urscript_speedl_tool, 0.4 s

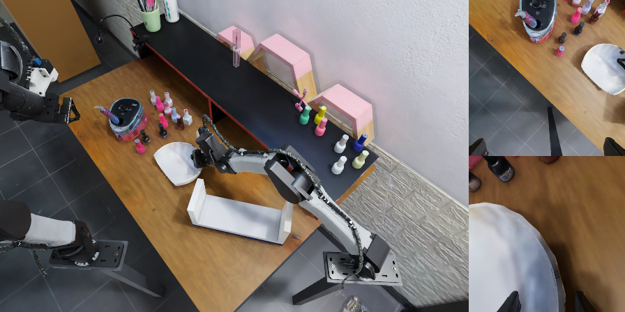R -133 920 584, -52 68 51, 85 33 41, 46. L -449 551 472, 5 90 44, 100 -1 -8, 93. Camera 965, 1 84 54, 100 -1 0

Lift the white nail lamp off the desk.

speedl(in_tool([0.000, -0.001, 0.000, 0.00, 0.00, 0.01]), a=5) # right
rq_move(255) # right
speedl(in_tool([0.000, 0.000, 0.000, 0.00, 0.00, 0.00]), a=5) # left
rq_move(0) # left
